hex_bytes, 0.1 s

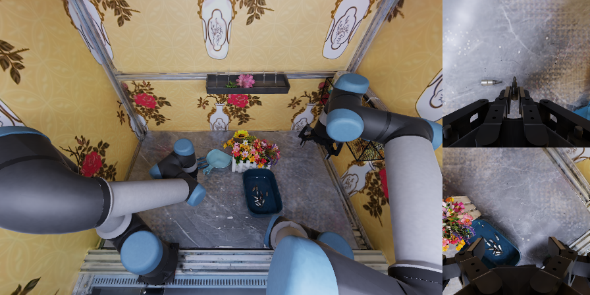R 350 562 446, 1 100 -1, 74 -1 -67, 85. L -156 826 458, 0 100 0, -51 0 86, 11. Camera 880, -1 77 64, 100 2 0

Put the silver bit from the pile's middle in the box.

8008008008008008000057BD7EA7F48007FF7D6FF4
